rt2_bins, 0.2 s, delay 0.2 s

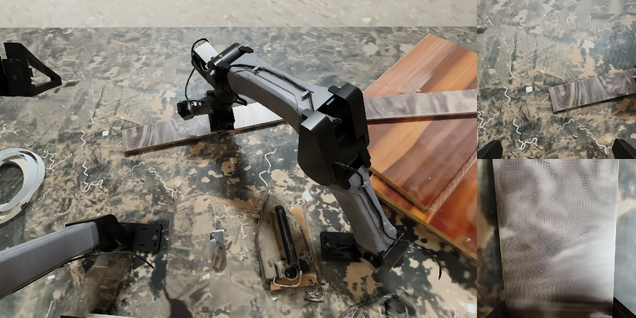R 347 89 17, -5 30 -95, 97 23 2, 76. L 266 359 307, 48 0 -88, 2 -100 1, 92. Camera 61 -12 566, 29 4 -96, 4 -100 -3

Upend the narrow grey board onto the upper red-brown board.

0 133 133 126 128 128 128 10 128 128 128 128 128 128 0
